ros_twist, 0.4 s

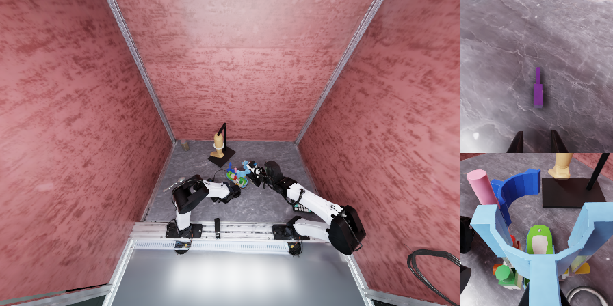R 282 -68 178, 51 67 -55, 81 -59 4, 14. L 241 168 31, 53 54 -66, 72 -70 1, 24. Camera -130 52 873, 64 0 -77, 1 -100 1

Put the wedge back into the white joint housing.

right_twist: {linear: {x: 0.000, y: 0.000, z: 0.000}, angular: {x: 0.00, y: 0.00, z: 0.00}}
right_gripper: {position: 0.000}
left_twist: {linear: {x: 0.002, y: 0.000, z: 0.001}, angular: {x: 0.00, y: 0.00, z: 0.00}}
left_gripper: {position: 0.025}
